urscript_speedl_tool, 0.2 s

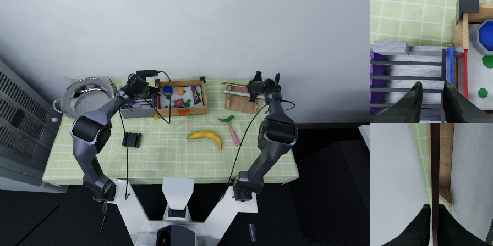R 346 781 617, -4 77 64, -15 63 -76, 5. L -176 790 574, -3 89 45, 100 -1 9, 20. Camera 938, 2 89 46, 100 -2 0

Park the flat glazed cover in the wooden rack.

speedl(in_tool([-0.001, 0.006, 0.010, 0.05, 0.00, -0.01]), a=5) # right
rq_move(255) # right
speedl(in_tool([0.000, 0.033, 0.001, 0.00, 0.00, 0.00]), a=5) # left
rq_move(204) # left
